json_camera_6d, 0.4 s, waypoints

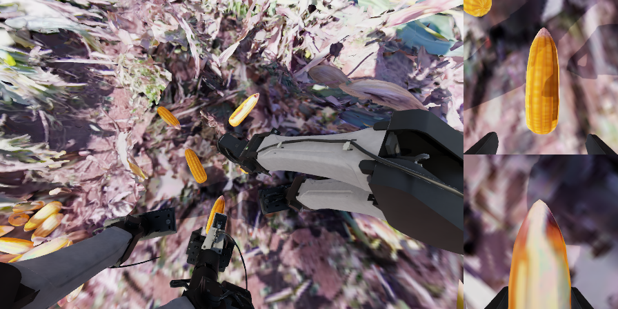R 95 0 580, 23 -11 97, 77 63 -11, 47. L -59 251 472, 0 -14 99, 96 29 4, 74. Camera 715, 7 -26 -96
{"right": {"position": [0.095, 0.000, 0.580], "rotation": [0.597, -0.767, -0.233, 0.768, 0.631, -0.111], "gripper": 0.047}, "left": {"position": [-0.059, 0.251, 0.472], "rotation": [0.290, -0.948, -0.131, 0.957, 0.287, 0.042], "gripper": 0.074}}

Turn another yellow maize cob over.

{"right": {"position": [0.069, -0.032, 0.538], "rotation": [0.656, -0.754, -0.019, 0.747, 0.646, 0.155], "gripper": 0.035}, "left": {"position": [-0.083, 0.172, 0.446], "rotation": [-0.009, -0.996, -0.092, 0.964, 0.016, -0.266], "gripper": 0.075}}
